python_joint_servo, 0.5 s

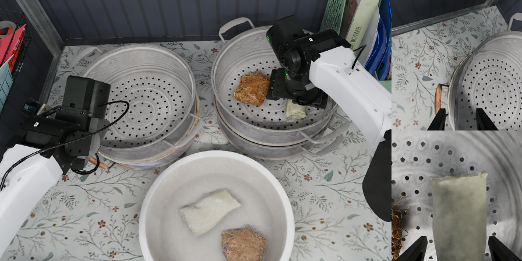R joints 24 129 118 -66 14 36, 470 -144 109, 29 -12 -95, -25 -97 5, 74. L joints -13 78 66 -52 -31 -70, 326 318 189, 48 40 -78, 84 -48 26, 38. Camera 3 1 793, 48 11 -87, 6 -99 -10
right.servo_j([0.411, 2.245, 2.062, -1.152, 0.237, 0.624])
right.gripper.move(0.074)
left.servo_j([-0.221, 1.359, 1.161, -0.916, -0.548, -1.221])
left.gripper.move(0.038)

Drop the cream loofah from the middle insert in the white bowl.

right.servo_j([0.410, 2.253, 2.062, -1.156, 0.237, 0.631])
left.servo_j([-0.222, 1.359, 1.165, -0.919, -0.548, -1.221])
